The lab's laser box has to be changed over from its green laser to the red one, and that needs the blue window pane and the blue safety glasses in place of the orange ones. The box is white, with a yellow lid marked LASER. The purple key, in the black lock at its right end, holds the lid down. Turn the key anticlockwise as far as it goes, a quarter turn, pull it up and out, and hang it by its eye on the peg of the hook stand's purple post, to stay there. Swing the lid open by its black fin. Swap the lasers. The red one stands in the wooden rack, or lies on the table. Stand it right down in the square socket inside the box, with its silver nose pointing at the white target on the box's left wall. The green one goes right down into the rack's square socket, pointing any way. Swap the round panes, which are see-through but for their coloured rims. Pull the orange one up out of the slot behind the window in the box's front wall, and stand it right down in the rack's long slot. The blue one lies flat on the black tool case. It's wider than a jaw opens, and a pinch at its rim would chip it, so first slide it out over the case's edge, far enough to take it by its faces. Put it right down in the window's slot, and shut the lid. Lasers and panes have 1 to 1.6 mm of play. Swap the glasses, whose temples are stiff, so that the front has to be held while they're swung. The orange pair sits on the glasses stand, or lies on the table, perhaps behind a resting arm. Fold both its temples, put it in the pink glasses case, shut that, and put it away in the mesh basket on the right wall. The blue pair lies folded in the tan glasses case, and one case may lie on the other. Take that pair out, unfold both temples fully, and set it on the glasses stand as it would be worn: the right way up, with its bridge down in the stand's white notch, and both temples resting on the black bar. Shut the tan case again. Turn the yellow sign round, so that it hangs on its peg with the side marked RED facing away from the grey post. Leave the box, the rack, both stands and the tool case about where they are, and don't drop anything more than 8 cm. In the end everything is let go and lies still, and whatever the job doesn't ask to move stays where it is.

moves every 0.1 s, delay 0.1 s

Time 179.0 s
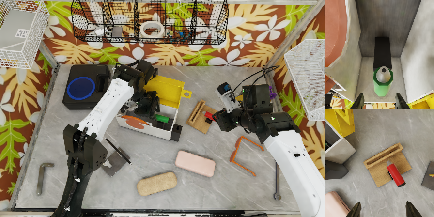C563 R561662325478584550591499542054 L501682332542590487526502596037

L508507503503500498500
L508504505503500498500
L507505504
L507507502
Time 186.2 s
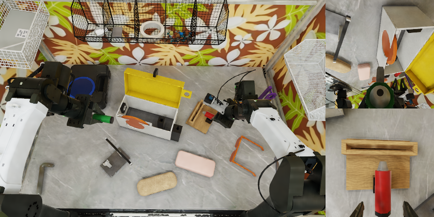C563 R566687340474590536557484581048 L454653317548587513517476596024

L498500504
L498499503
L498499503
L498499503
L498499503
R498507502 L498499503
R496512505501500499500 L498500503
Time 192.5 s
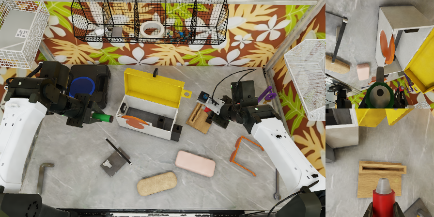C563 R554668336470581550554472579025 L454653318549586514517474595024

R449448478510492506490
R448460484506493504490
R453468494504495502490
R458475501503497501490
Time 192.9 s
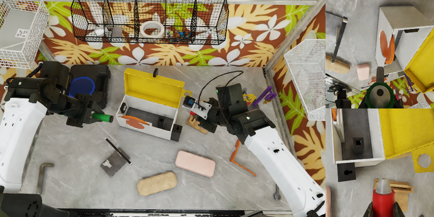C563 R537658330461578550546470583025 L454653318549586514517474595024

R461491506499498499490
R462503507496498497490
R463507509495498496490
R465509511494498496490
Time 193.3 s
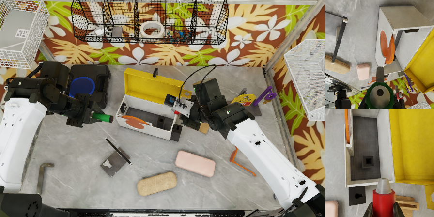C563 R523660331461581544541472587025 L454653318549586514517474595024

R467509512493498497490
R469510512493498497490
R480504507495499498490
R483505504496499498490
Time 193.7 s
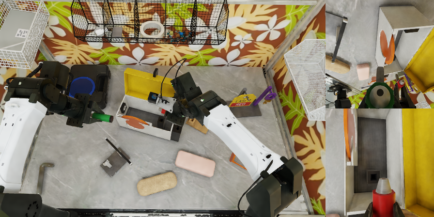C563 R512667336464587535537479590025 L454653318549586514517474595024

R487503502497499499490
R485503505498499500490
R486503504499498500490
R488499503499498500490
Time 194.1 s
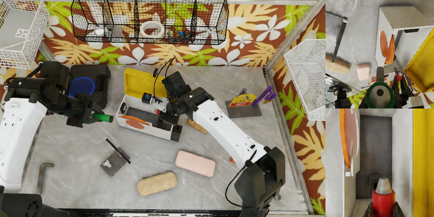C563 R508673337467590529536483592025 L454653318549586514517474595024

R491496503
R494495502
R496496501502499502490
R496498501502499502490
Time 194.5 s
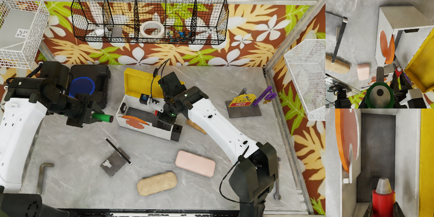C563 R507676338468591527535485592025 L454653318549586514517474595024

R496501501502499502490
R495502501502499502490
R495499502503499502490
R495495503503499503490
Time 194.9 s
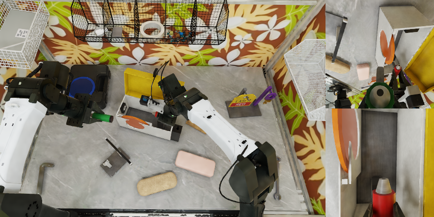C563 R507678337468591526535485593025 L454653318549586514517474595024

R495493503503499503490
R495493502503499502490
R495493501502499502490
R496493501502499502490
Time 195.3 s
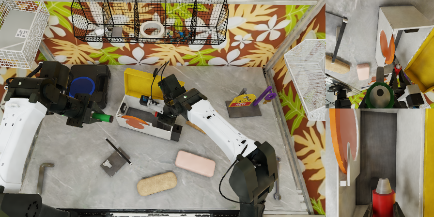C563 R507678338468591527535485592025 L454653318549586514517474595024

R496493501502499502490
R496493501502499502490
R496493501502499502490
R496493501502499502490
R496493501
R496494501
R497494500
R498494500
R499495500
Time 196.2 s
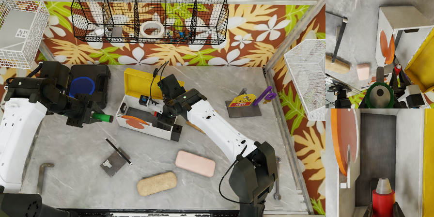C563 R506678338467590528535484592025 L454653318549586514517474595024

R499495500
R499495500
R499495500
R499495500
R499495500
R499495500
R499495500
R499495500
R499495500
R499495500
R500495500
R500496500
R500496500
R500498500
R500500501
R500503500
R501505500501500501490
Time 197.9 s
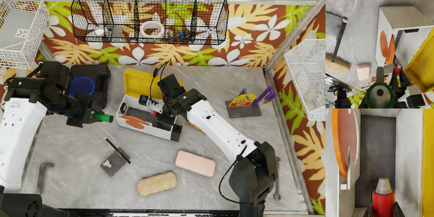C563 R505678338466590528535484592025 L454653318549586514517474595024

R501507499
R501506499
R501504500
R501504501
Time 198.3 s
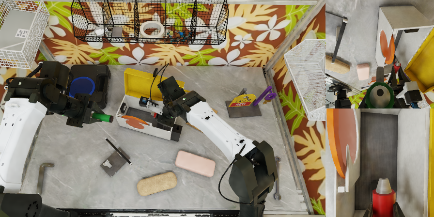C563 R505681338466590528535484593025 L454653318549586514517474595024

R501505500
R501506501
R501507501
R501505501
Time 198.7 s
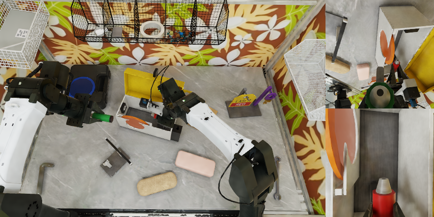C563 R506683338466590528535484592025 L454653318549586514517474595024

R501503500
hold
hold
hold
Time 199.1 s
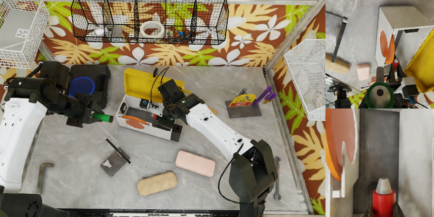C563 R506684338466590528535484592025 L454653318549586514517474595024

R501503501
R501505500
R501507500
R501507501
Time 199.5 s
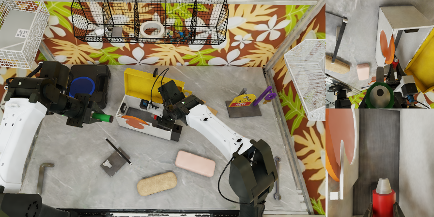C563 R506685338466590529535484592025 L454653318549586514517474595024

R501506500
R501504500
R501504500
R500504500
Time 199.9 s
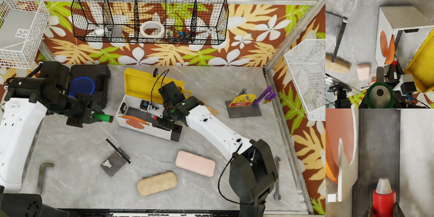C563 R506686338466589529535483592025 L454653318549586514517474595024

R501504500
R501504500
R501504500
R501504500
R501504500
R500504500
R500504500
R500504500
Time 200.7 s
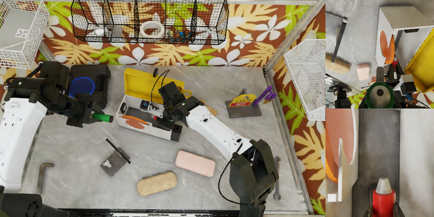C563 R506686338465589529535483592025 L454653318549586514517474595024

R500504500
R500504500
R500503500
R500501500
R500500500
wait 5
R500500500500500500514
R500500500500500500514
R500500500500500500512
hold
R502501500
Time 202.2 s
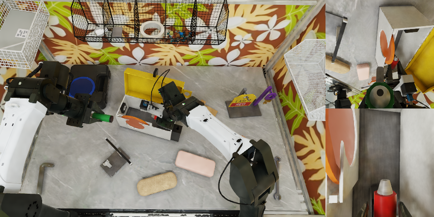C563 R505686338464589529535484592037 L454653318549586514517474595024

R502501500
R504490499
R506480497
R509465496
R510453495
R509457494
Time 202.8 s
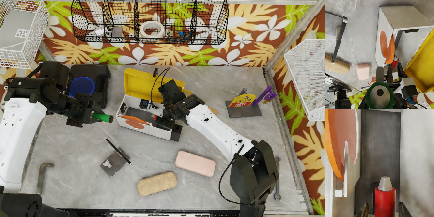C563 R505682337465589528534484593037 L454653318549586514517474595024

R511457488500503504500 L510502502502502497490
R513460482498506508500 L520503505504505495490
R512470483497506507500 L520504504504506495490
R510472482496508509505 L531506505506509493490
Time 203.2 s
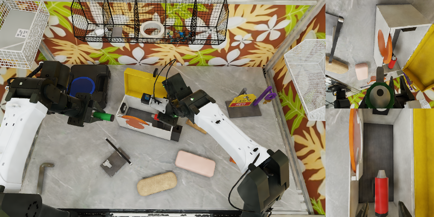C563 R507669335461587531537483591037 L455653319551585516518472594024

R508475481495509511505 L540508507509511491490
R508481482494509510500 L539508507509511491490
R507475484496510513500 L542505509511512489490
R505470485497511515500 L544502512513513488490
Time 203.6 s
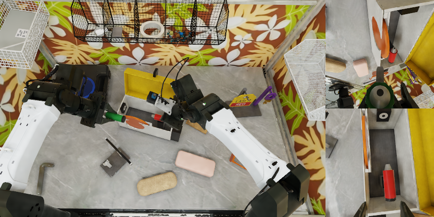C563 R510662329455583532545491589041 L466656320559579515525464590024

R504474486497510513500 L541502511512512489490
R503471487498510514505 L544504511512513488490
R503471487498511515505 L546506513513514488490
R504476488497510513500 L541507511512512489490
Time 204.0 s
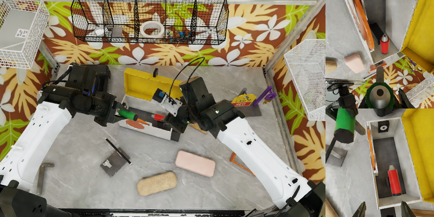C563 R511655324448578535553497585044 L476657323567573516530454584024

R502474489497510514500 L537505510511511490490
R500473490498511516500 L532502509510510491490
R496482493497511515500 L524500507508508493490
R491487496498510513500 L517500503506506495490
